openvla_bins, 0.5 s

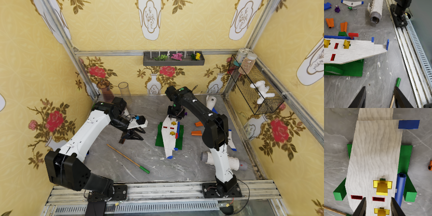R 77 71 850, -9 59 80, 98 19 -3, 34. L -103 137 667, 74 54 40, -13 71 -69, 39. Camera 849, 0 -64 -77

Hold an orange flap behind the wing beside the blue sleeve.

175 114 153 155 99 114 252 143 160 119 110 137 147 109
